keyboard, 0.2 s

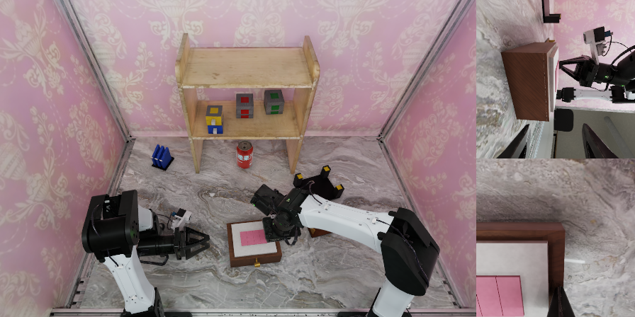R 119 805 356, -2 99 17, 99 0 13, 2. L -107 802 331, 99 9 11, 9 -100 1, 53. Camera 883, 0 77 64, 100 1 0

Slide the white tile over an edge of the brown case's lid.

R> a6 f1 s1 x1 L> x1
